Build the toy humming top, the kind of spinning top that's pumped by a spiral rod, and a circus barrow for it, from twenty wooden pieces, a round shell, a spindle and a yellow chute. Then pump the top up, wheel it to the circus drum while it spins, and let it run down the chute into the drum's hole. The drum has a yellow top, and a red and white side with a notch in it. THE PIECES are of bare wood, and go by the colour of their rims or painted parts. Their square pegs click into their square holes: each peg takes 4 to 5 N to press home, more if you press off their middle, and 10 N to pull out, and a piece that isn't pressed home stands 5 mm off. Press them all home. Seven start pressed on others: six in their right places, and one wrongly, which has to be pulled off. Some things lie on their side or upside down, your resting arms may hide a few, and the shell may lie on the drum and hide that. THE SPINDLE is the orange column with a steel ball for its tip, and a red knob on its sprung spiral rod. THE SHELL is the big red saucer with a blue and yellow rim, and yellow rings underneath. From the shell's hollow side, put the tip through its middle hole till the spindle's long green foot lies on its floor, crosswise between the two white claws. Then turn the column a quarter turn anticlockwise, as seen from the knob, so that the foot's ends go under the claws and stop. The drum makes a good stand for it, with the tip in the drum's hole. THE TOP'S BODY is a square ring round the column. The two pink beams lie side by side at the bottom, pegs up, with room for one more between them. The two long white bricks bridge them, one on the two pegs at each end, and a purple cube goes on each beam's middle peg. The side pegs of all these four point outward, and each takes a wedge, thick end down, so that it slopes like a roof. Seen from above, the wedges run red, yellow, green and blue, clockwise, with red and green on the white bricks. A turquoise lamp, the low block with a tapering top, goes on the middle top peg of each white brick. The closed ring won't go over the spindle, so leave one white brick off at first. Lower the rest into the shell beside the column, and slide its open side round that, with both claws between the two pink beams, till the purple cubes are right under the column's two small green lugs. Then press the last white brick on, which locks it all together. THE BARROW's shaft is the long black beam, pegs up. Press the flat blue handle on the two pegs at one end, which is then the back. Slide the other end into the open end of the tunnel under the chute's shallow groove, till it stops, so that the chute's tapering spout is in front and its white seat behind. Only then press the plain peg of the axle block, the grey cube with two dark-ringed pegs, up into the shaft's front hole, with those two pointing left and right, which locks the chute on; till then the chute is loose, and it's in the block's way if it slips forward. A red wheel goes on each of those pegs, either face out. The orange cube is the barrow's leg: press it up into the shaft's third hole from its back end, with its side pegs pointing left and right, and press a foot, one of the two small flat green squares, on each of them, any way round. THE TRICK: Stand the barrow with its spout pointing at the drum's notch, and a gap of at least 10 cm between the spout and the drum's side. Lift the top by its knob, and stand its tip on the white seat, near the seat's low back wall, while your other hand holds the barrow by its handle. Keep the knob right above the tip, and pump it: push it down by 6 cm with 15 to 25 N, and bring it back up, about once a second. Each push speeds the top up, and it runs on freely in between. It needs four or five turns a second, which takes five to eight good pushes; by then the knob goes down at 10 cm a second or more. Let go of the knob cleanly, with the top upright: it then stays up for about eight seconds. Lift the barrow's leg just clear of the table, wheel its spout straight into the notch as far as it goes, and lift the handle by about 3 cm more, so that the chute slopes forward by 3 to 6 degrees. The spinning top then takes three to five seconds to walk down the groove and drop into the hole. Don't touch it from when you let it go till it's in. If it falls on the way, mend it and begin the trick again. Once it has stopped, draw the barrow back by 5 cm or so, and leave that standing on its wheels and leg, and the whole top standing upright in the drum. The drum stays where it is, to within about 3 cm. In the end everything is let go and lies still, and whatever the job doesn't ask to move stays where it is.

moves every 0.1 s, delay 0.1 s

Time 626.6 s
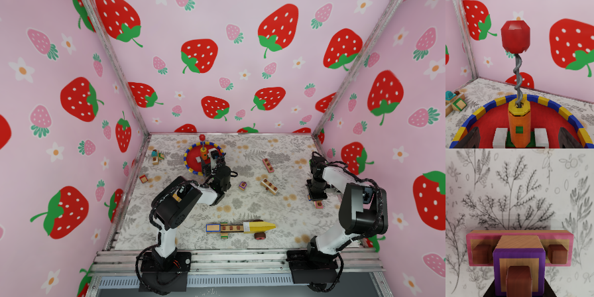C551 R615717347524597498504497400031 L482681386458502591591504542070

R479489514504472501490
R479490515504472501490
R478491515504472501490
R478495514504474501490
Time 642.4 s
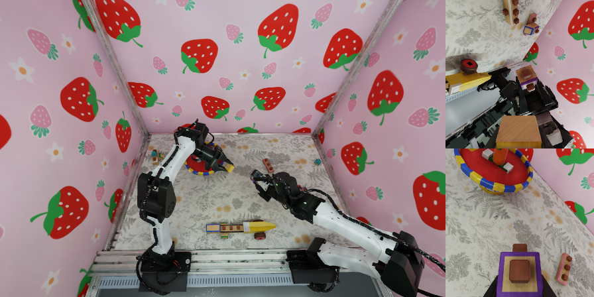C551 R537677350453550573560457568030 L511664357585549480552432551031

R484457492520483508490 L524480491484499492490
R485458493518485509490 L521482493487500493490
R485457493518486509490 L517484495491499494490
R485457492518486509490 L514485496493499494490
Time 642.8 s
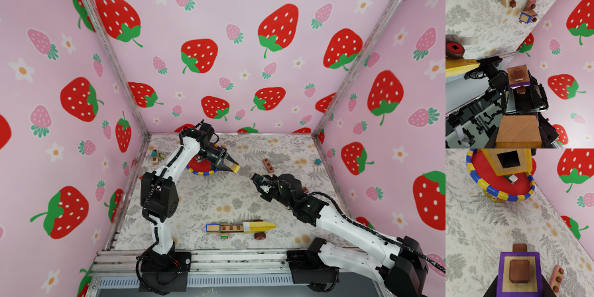C551 R537675348447544573552449569030 L516663355586544475549437560031

R485458492518487509490 L514486495495500495490
R486458492518487509490 L513488492495500495490
R487460494515489509490 L509489492495501496490
R485460494515489509490 L506490493496501496490
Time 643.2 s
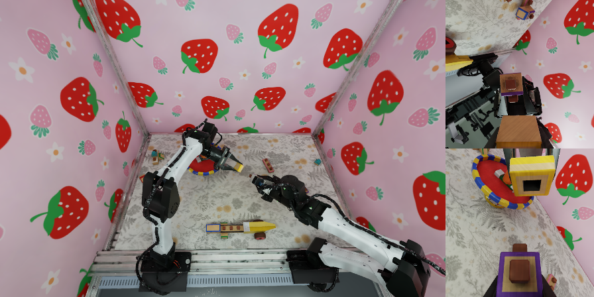C551 R536673347443540572546443568030 L520662354587542474548439563031

R484460495515489509490 L503487495498501496490
R483460495515490510490 L502487495498501496490
R484462495513491510490 L502487495499501496490
R486465494511492511490 L502487495499501496490
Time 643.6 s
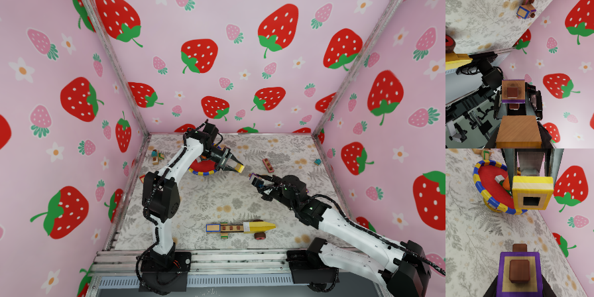C551 R535670347442536573544438566030 L520662354587541474548439564031

R487467495509492511490 L502489495499501497490
R488468494509492511490 L502490496
R488468494509492511490 L501492497
R487468494509493510490 L500493498
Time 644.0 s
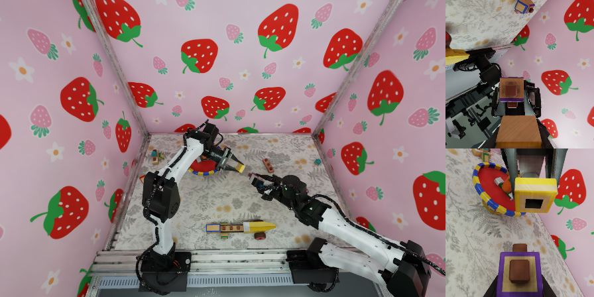C551 R535670347440535572543438566030 L521661353588539473546439564031

R489470495508494510490 L499495498
R492475497507495508490 L499497498
R494481498505497506490 L499498499
R497488500503498504490 L499498499
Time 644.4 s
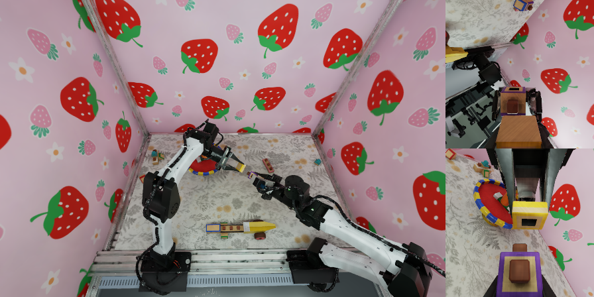C551 R532664346434526571544437564030 L521660353588538473546439564031

R499494501
R500497501
hold
hold
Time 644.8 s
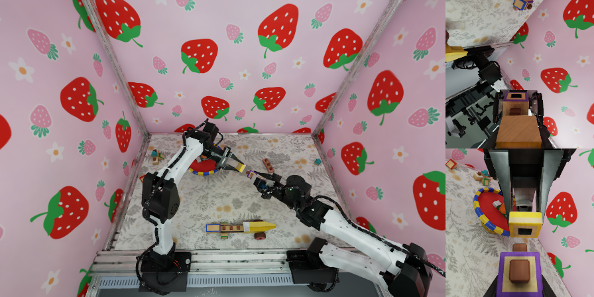C551 R532662346433524570545437564030 L520659353588538473546439564031

hold
L501503499
L502504498
L502504498
L502506498
L504509498
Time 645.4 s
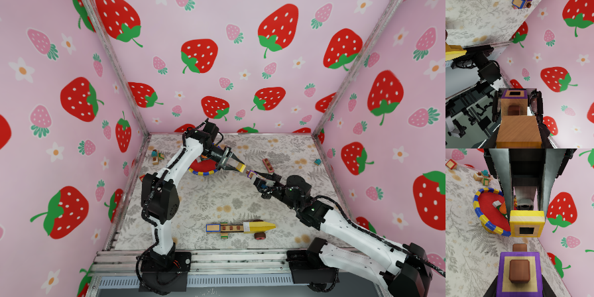C551 R532662346433524570545437564030 L521658352588538473546438563031

L506510498
L506510498
L506508499
L505508500
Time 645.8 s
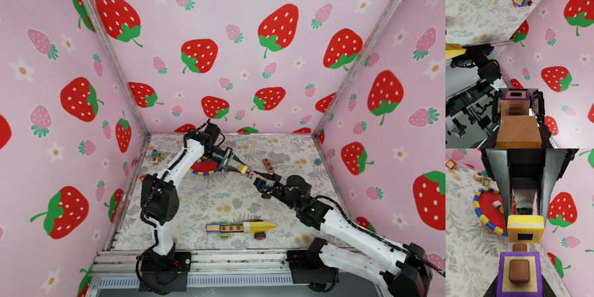C551 R532662346433524570545437564030 L522658351588538472546438564031

L504509501
L504509500
L503510501
L502509501
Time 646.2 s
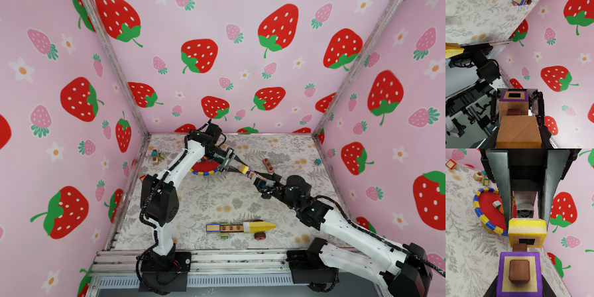C551 R532662346433524570545437564030 L523658351589537472546438564031

L502509501
L501509501
L501509501
L501509501
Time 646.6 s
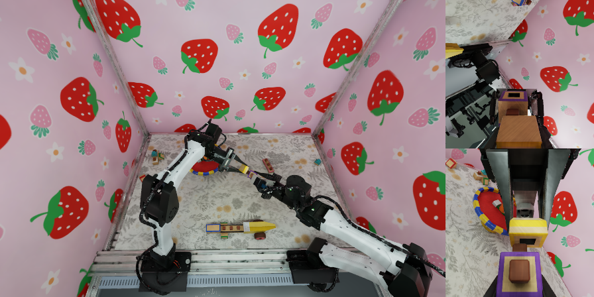C551 R532663346433525570544437564030 L524659351589537473546438564031

L501508501
R499497500 L501506501
R499496500 L500505501
R499496500 L500503500
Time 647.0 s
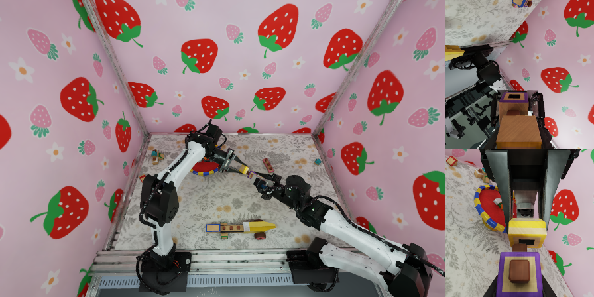C551 R532664346434526570544438564031 L524660351589538473546438564031

R499496501 L500502500
R499496501
R499496501
R499496500
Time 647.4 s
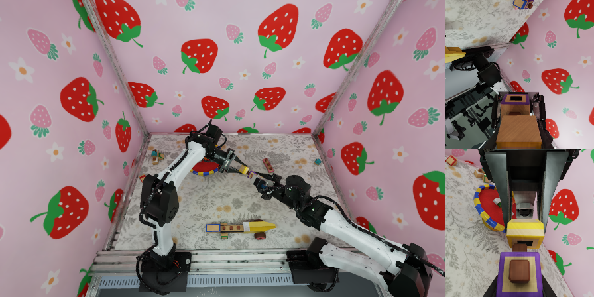C551 R532664346434526570544438564031 L524660351588538473546438564031

R499496500 L500503500
R499496500 L500506499
R499496501 L500507499
R499496500 L500506500
R499495500 L500505500
R499495500 L500505500
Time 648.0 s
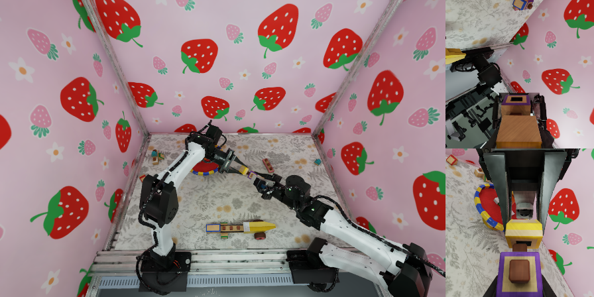C551 R532664346434526570544438565031 L524661351589538474546438563031

R499495501 L500504500
R499495501 L500505500
R499495501 L500504500
R499495500 L500504500
R499495500 L500504500
R499495500 L500504500
R499496500 L500504500
R499496500 L500503500
R499496500 L501502500
L501502500
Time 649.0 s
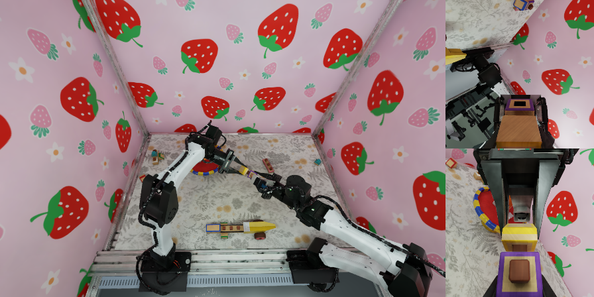C551 R531662346433524570544438564031 L524661350589538473546438564031

R501501501 L500503501
R502502501 L499503502
R502502501 L499503502
R502502501 L499503502
L499503502
L499503502
L499503502
L499503502
L499503502
L499502501
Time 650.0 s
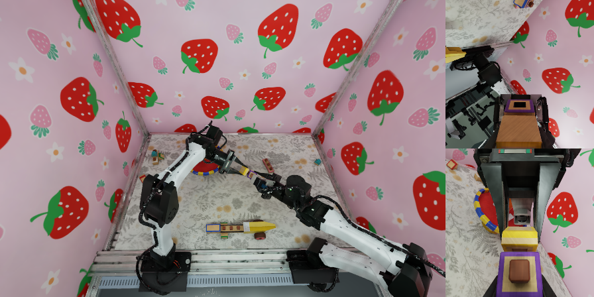C551 R531663346433524570544438564031 L524662350589537472546438564031

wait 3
R495490498502498502490 L508499492498501498490
R491481497505496505490 L517498483496504496490
R487471495507494508490 L520497477495506495490
R482458493511491512490 L522493470495509495490
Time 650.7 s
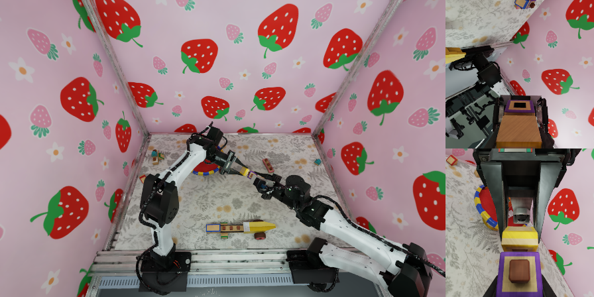C551 R532664346435527571544438565031 L525664351589537472545439565031

R480456493512490513490 L520491470496509495490
R480455492512490513490 L519490470496509496490
R480455492512490512490 L518490470496508496490
R480455492512490512490 L518490470496508496490
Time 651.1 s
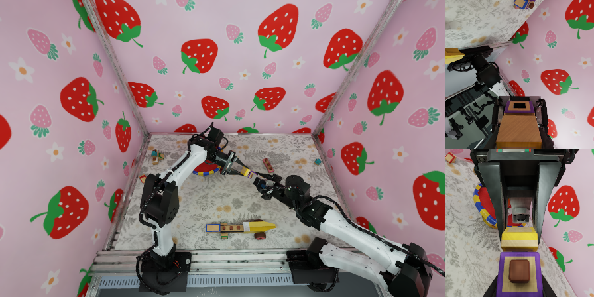C551 R533664346435527571545439565031 L526664351589536473545439565031

R483463494510491510490 L514490476497507496490
R486469495509493508490 L511491480498506497490
R488474497508494507490 L508490484499504497490
R488474497508494507490 L509490484499504497490
R490478497507495505490 L506491486499504498490
R492481498506496504490 L504491489500503498490
R493484498505497504490 L503490491
R494486499504497503490 L501490493500502498490
R496489499504498502490 L500490495501501499490
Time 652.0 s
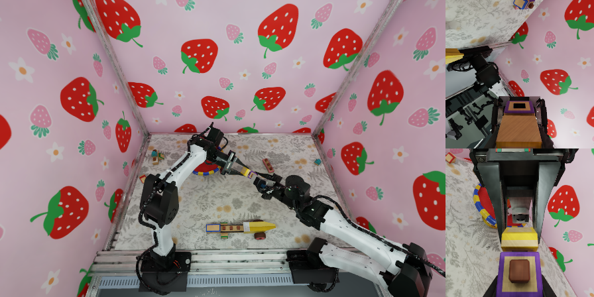C551 R533664346435527571545439565031 L526664351589536473545439566031

R497492500503499501490 L498490497
R498493500503499501490 L497490498501500499490
R497493500503498501490 L498491498
R498494500503499501490 L499491497
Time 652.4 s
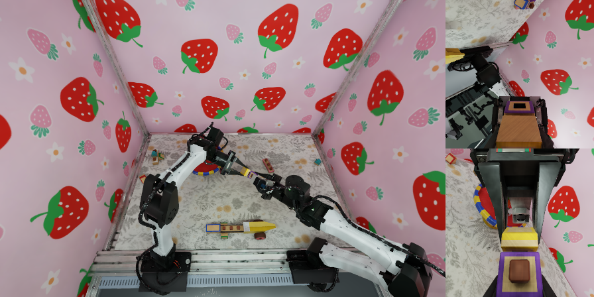C551 R532664346435527571545439565031 L525663351589536473545439565031

R498493500503499501490 L499491497
R497494499503498501490 L499491497
R498493500503499501490 L499491497
R498493500503499501490 L499491497
R498494500 L499491497
R498494500 L499492497
R498495500 L500493497
R499496500 L500495498
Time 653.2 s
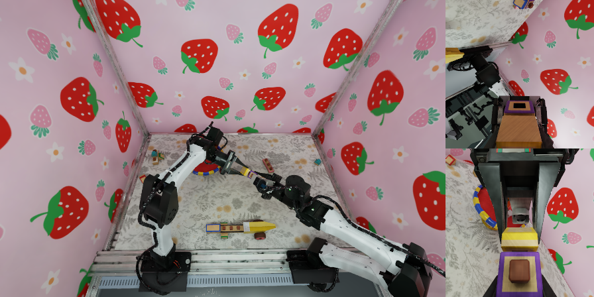C551 R532663346434526571545438564031 L525663350589536473545439565031

L500497498
L501498499
L501498499
L501498499
L501499499
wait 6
R494489497502497503490 L509499490498504498490
R488477495505494507490 L517499481496508496490
R483466493508491510490 L522498473495511495490
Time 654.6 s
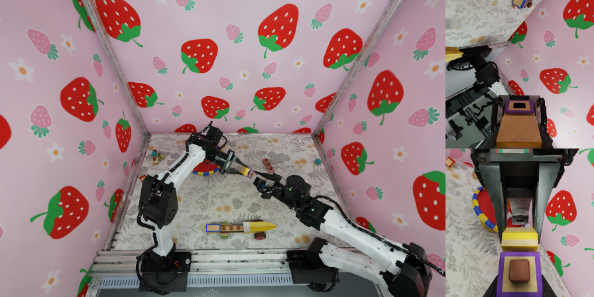C551 R532662346434524571545437563031 L525661350589536473544438565031

R479456491511489513490 L527499465493513495490
R480458492511489513490 L525500469493513496490
R480459492511490512490 L524500470493514495490
R480459492510490512490 L524500470491514493490
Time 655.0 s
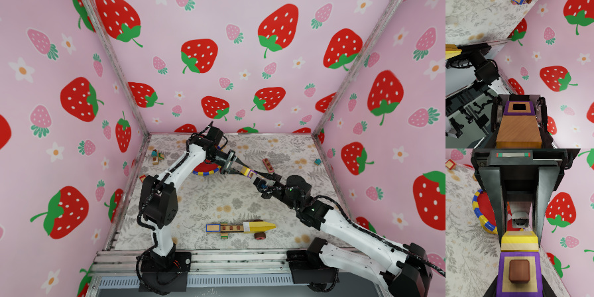C551 R531661346433523571545437563031 L525661350589535472545438564031

R481460492510490512490 L524502470490514492490
R480461491510489512490 L524503469491513494490
R480461491510489512490 L524503469493513496490
R480461491510489512490 L524503468493511496490
R480461491510489512490 L523503467494508497490
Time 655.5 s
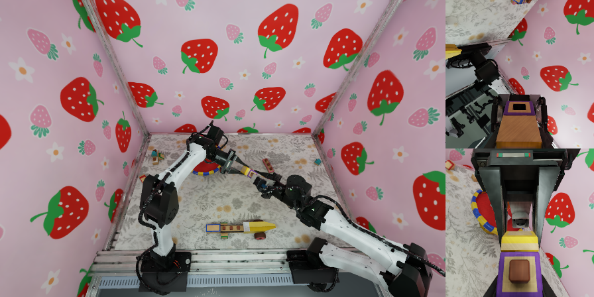C551 R532661346433523571545437563031 L526660350589535472545438564031

R480461491510489512490 L523504467495508499490
R480461491510489512490 L524503468496509501490
R481461493510490512490 L525503470495510499490
R481462493510491512490 L525504470494511497490
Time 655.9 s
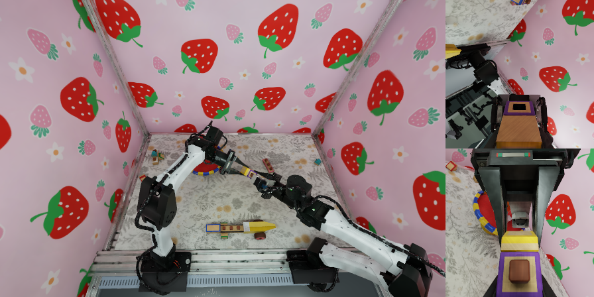C551 R531661346432523570544437563031 L525660349590536474544438565031

R485472496507493509490 L520505478495509497490
R489479498505495507490 L516505484495508497490
R491485499504497505490 L514505488496507498490
R491485499504497505490 L514505488496507498490
R494490500502498504490 L511505491497506498490
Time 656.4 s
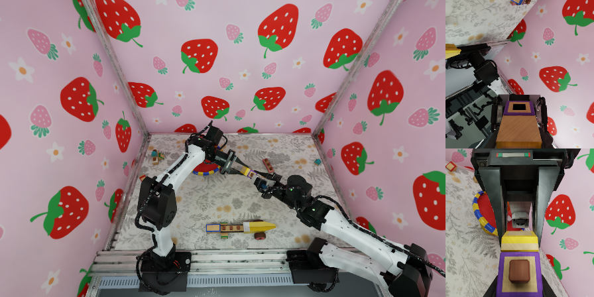C551 R531661346433523570545437563031 L525660349590536474544438565031

R495494500501498503490 L509506494497505498490
R497497501501499502490 L507506496497504498490
R498499501500500501490 L505506498498504499490
R499502501499500500490 L504506500498503499490
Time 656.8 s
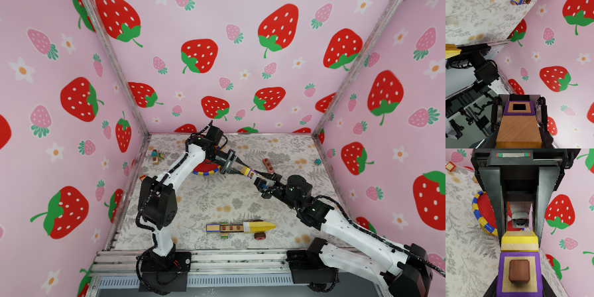C551 R531661346433523570545437563031 L525660349589536473544438564031

R501505502498501499490 L502506502
R502508502498501498490 L501507503499501499490
R502509502497501498490 L500508504
R501509501497501498490 L500508503
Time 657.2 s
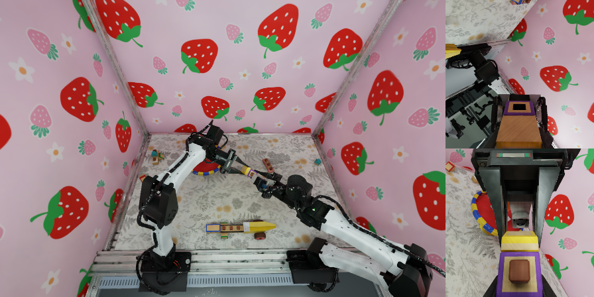C551 R531660346433522571545437563031 L525659350589536473545437564031

R500509500497501498490 L500508503
R500509500497501498490 L500508503
R500509500497500498490 L500508503
R501509501497501498490 L500508503
R501509501497501498490 L500508503
R500509500497500498490 L500507503
R500508500 L500506502
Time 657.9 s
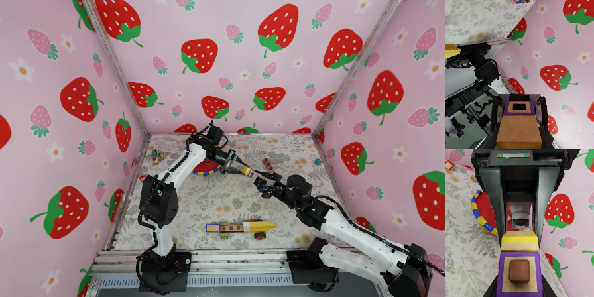C551 R532661346434523571545437563031 L526660350589535472545437564031

R500505500 L500504501
R500504499 L500502501
R500503499
R500502499
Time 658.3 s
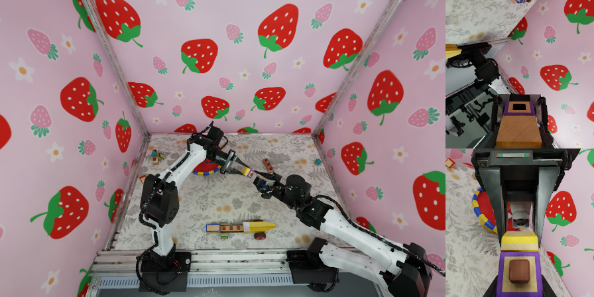C551 R532662346434525571545437564031 L526661350589534471545438564031

R500502499
R500502499
R500502500
R500502500
R500502499
R500502499
R500502500
R500502500
R500502500 L500501501500500501514
R500502499 L500501501500500501513
R500502500 L500500501500500501512
R500505499 L500497500
R501506499 L500494500
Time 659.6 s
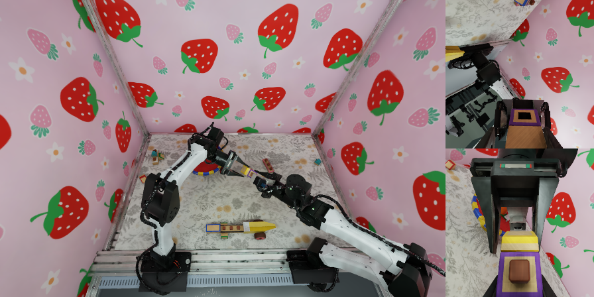C551 R531661346433524571545437564031 L526663350589535471546439565043

R501506500 L500494500
R501506500 L500494500
R501505500 L500494500
R501505500 L493492502
R501505500 L486490505
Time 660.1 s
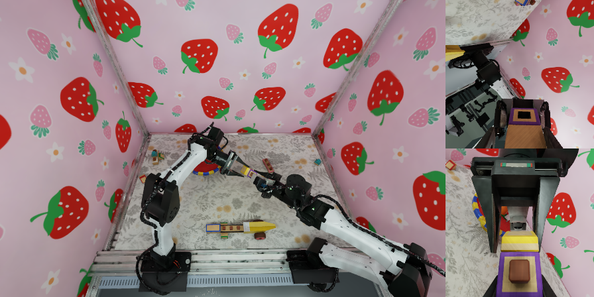C551 R531661346433524570545437564031 L525662350589536471546439565043

R501505500 L480489506
R501505500 L475492508
R494514502496497498490 L477500504504500501500
R487523504493494497490 L480506498509501503500
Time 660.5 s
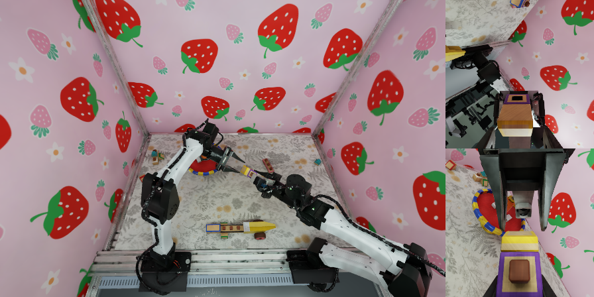C551 R531661346433524570545437564031 L519658353589537473545436563043

R479534506489490495490 L482509495515501505500
R474537505487487496490 L481510495519501507500
R476526503489487498490 L482506496518500506500
R475520502490486501490 L482504499520500506500
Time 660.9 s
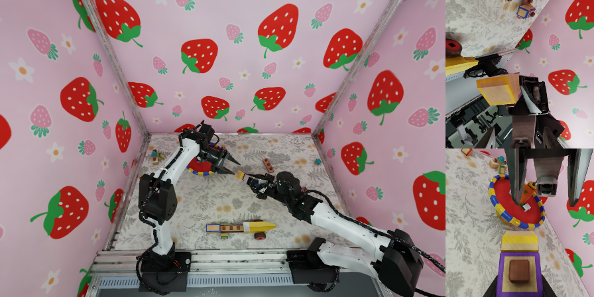C551 R526677349431541560534445576031 L515662352586545477550432553043

R474516503490485502490 L482507501521500507500
R475514502490486503490 L483508502519500506500
R476520501488486502490 L482508503521501507500
R477523498487485503490 L480508504522501507500
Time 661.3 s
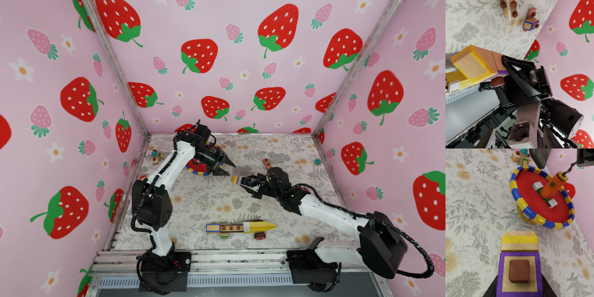C551 R521686350426548547525455586031 L510664351583554484555428541043

R479520499488486503490 L482507504520501507500
R481524497486486504490 L481507504521500507500
R482526496485486505490 L480507506523501508500
R483522496487487505490 L481507505520500508500
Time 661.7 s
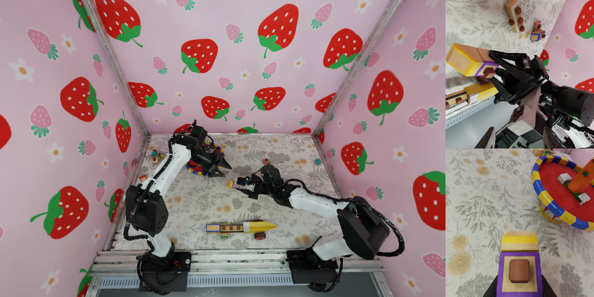C551 R517697351422553532516468593031 L505666351578562492561426528043

R485527494485487505490 L480506508521501508500
R486528492484487506490 L479507508522501509500
R487525493485488506490 L480508507520501508500
R490529491485488506490 L479507507521501509500
